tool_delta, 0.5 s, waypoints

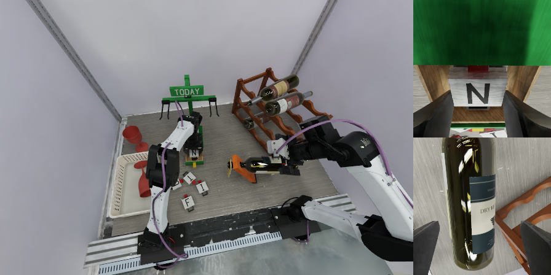R 278 561 263, -51 82 24, 2 -27 96, 87. L -74 784 400, 0 100 6, 100 -1 7, 50. Camera 824, 0 84 54, 100 1 0

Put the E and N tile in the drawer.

R500500500500500500501 L500501500500501500493
